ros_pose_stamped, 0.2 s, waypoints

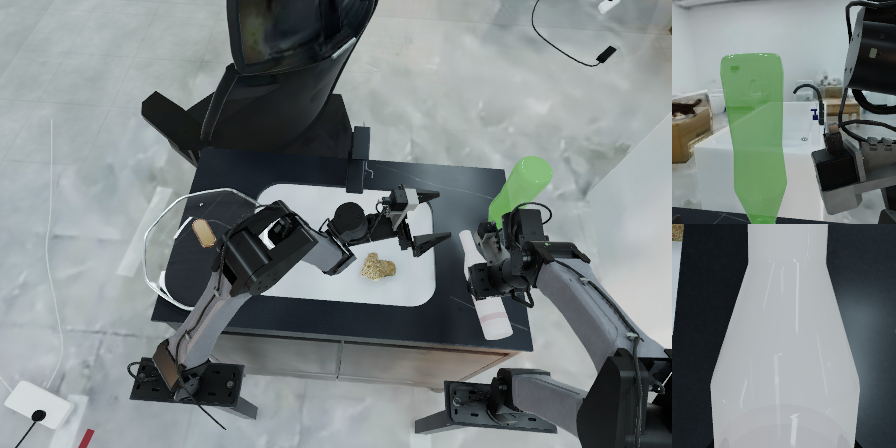R 229 -281 63, 20 7 -98, 21 -98 -3, 52. L 329 -167 169, 18 -95 24, -98 -19 -4, 91. Camera -101 25 864, 49 2 -87, 7 -100 2
right_pose: {position: {x: 0.2288, y: -0.2813, z: 0.0627}, orientation: {x: -0.989, y: -0.106, z: -0.104, w: 0.027}}
right_gripper: {position: 0.0518}
left_pose: {position: {x: 0.3294, y: -0.1674, z: 0.1694}, orientation: {x: 0.467, y: -0.403, z: 0.614, w: 0.492}}
left_gripper: {position: 0.0910}

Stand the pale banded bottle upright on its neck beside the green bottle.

right_pose: {position: {x: 0.2266, y: -0.2813, z: 0.0659}, orientation: {x: -0.989, y: -0.103, z: -0.103, w: 0.027}}
right_gripper: {position: 0.0108}
left_pose: {position: {x: 0.3294, y: -0.1674, z: 0.1695}, orientation: {x: 0.467, y: -0.403, z: 0.615, w: 0.492}}
left_gripper: {position: 0.0916}
